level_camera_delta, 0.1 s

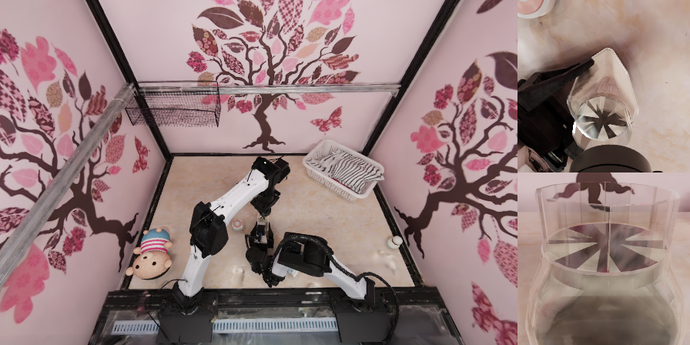R 20 861 405, 9 6 99, 100 -3 -9, 48. L 27 737 417, 0 100 1, 62 0 78, 45. Camera 897, 0 77 63, 100 0 0

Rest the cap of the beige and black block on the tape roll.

R501500500500501501456 L498507500497500502455
